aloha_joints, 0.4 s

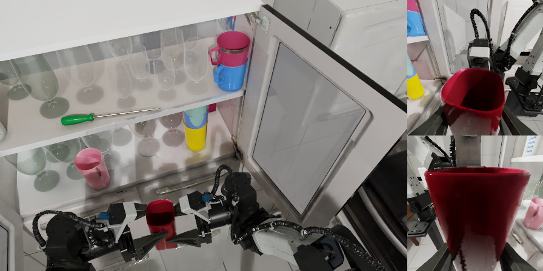R joints 12 80 25 43 -72 -12, 248 -24 176, 10 99 -7, 99 -10 0, 58. L joints -17 78 33 38 70 7, 250 -4 223, 5 -100 -4, -100 -5 0, 62. Camera -30 -9 866, 58 -20 -79, -33 -94 0
[-0.300, 1.359, 0.570, 0.659, 1.214, 0.115, 0.66, 0.202, 1.405, 0.432, 0.743, -1.254, -0.217, 0.61]

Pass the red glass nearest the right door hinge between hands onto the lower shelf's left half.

[-0.299, 1.354, 0.566, 0.658, 1.231, 0.108, 0.59, 0.203, 1.398, 0.437, 0.711, -1.253, -0.232, 0.98]
